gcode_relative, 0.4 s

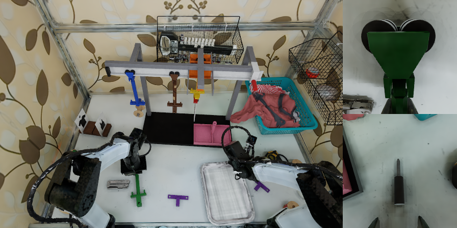R 302 -256 42, 61 -35 -71, -50 -87 0, 40. L 239 218 30, -1 0 -100, 17 -99 0, 14. Camera -115 49 881, 62 2 -78, 0 -100 -2

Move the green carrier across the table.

T1 G91 G1 X0.0 Y0.0 Z0.0 A0.0 B0.0 C0.0 S40.0
T2 G91 G1 X-10.6 Y-74.2 Z1.9 A-0.1 B-0.3 C-24.1 S0.0
